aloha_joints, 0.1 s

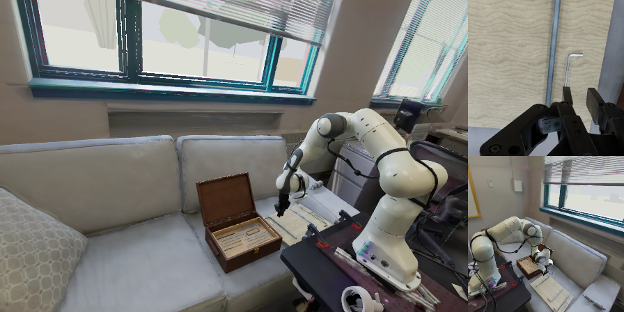R joints -6 63 -2 -109 6 168 -19, 506 -71 120, -9 2 -100, -10 99 3, 19. Camera -196 864 991, 73 -53 -43, -52 -84 16
[-0.100, 1.107, -0.032, -1.896, 0.097, 2.927, -0.332, 0.23]

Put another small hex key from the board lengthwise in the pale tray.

[-0.124, 1.288, -0.015, -1.711, 0.112, 2.921, -0.309, 0.23]
